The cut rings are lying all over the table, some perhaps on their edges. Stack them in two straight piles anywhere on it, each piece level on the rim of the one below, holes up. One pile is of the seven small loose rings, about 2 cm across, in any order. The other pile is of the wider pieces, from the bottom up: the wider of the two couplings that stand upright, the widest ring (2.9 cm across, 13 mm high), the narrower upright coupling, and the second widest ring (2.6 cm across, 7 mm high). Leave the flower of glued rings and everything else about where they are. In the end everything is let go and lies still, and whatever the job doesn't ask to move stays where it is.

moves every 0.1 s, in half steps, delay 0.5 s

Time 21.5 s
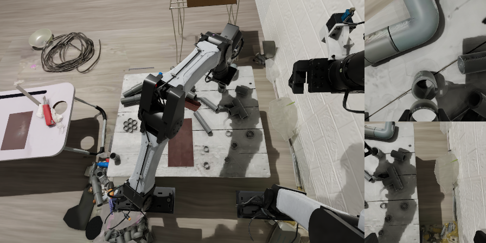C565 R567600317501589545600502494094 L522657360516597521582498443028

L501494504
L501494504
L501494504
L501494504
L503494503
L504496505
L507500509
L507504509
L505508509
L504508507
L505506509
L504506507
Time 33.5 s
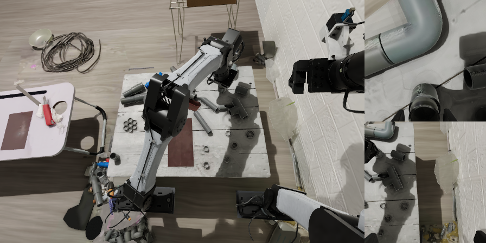C565 R567600317501589545600501494094 L524663363516596521582499443040

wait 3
L499504498
L499504498
L499504498
L499504498
L499504498
L499504498
L499504498
L499504498
L499488498
L498474499
L472462504500494500500
L443458506502488499500
L430460503500486500500
L410456505504482499500
L409448509509482495500
L408450505511482495500
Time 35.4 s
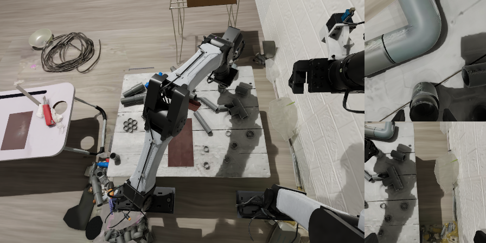C565 R567600317501589545600501494094 L524661363516596521582499443039

L439456511513488494500
L441462511513488494500
L436468508513488494500
L419470500511484495500
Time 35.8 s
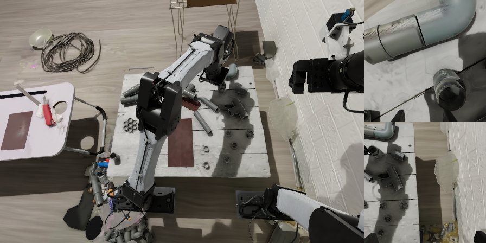C565 R567600317501589545600501494094 L513661363512598518586499449039

L435466506513488494500
L435464506515488494500
L436466501515488496500
L423470493513486496500
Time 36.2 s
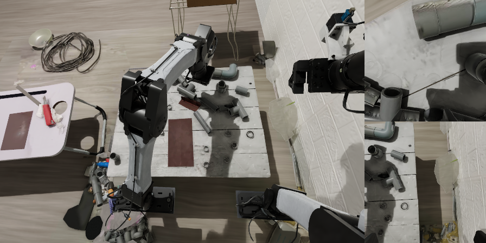C565 R567600317501589545600501494094 L502658363511597520590499456039

L439468498513490496500
L437470497515490496500
L435472491515490496500
L424476480513486496500
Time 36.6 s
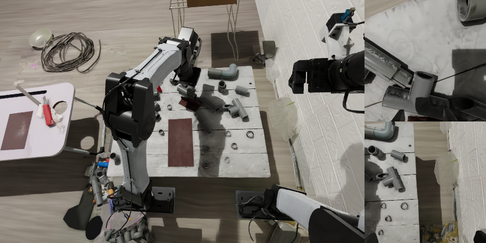C565 R567600317501589545600501494094 L489659362509597522593499465039

L439472490513490496500
L439470490516488498500
L439474484514488498500
L425478471512486499500
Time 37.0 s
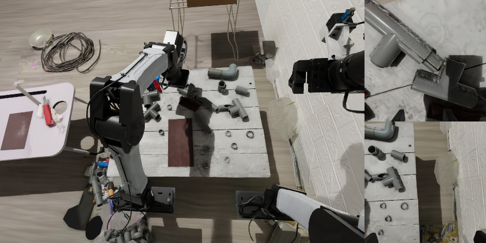C565 R567600317501589545600501494094 L478658359508597524596499472039

L441476481512490499500
L442476479514488498500
L443480475514488498500
L431482461512486499500
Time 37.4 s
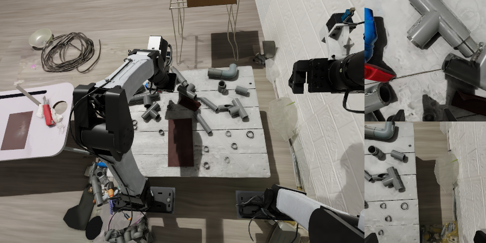C565 R567600317501589545600501494094 L467658356506596526598499480039

L445480474512488499500
L448480471514488498500
L448482465514488498500
L438486451512486499500
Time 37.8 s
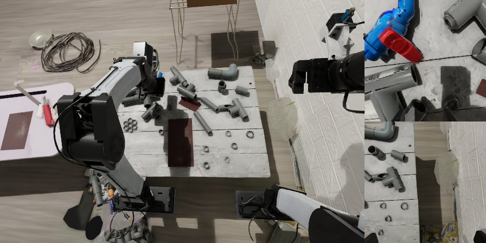C565 R567600317501589545600501494094 L457658352504596527599500488039

L451482468512488499500
L457484466513488501500
L457486458513488501500
L448490442513484501500
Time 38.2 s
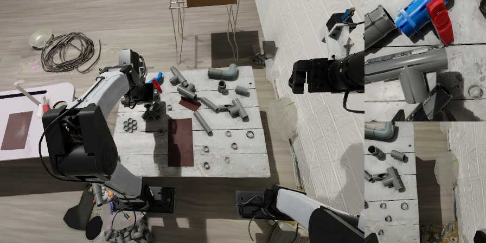C565 R567600317501589545600501494094 L447657346501596529600500497039

L455486457513488501500
L461486457513488501500
L464490452513488501500
L456494433511484501500
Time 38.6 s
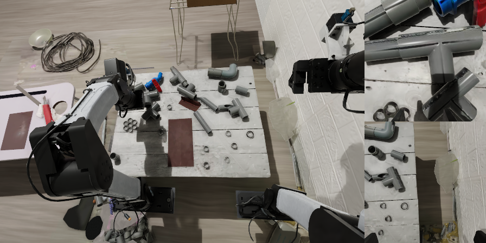C565 R567600317501589545600501494094 L437657338498595530600500507039

L467490451511488501500
L474490451511488501500
L477496440508486500500
L471500421508480500500
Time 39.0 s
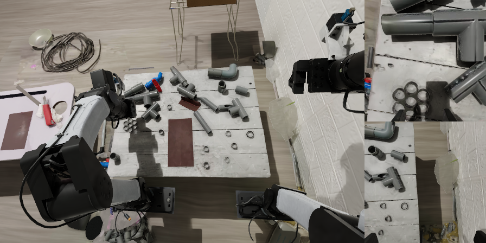C565 R567600317501589545600501494094 L429657329495595532599500516039

L482496443506488500500
L488498441506488500500
L489502432506486500500
L491506424504484501500
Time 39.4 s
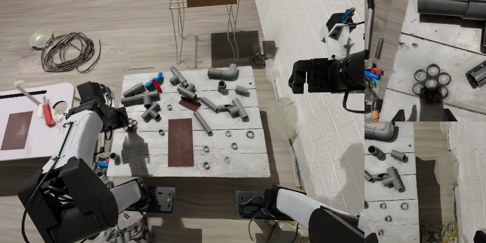C565 R567600317501589545600501494094 L423656321491594534597500525039

L495504424504484501500
L502504433504486499500
L504508441504488499500
L509510450504492499500
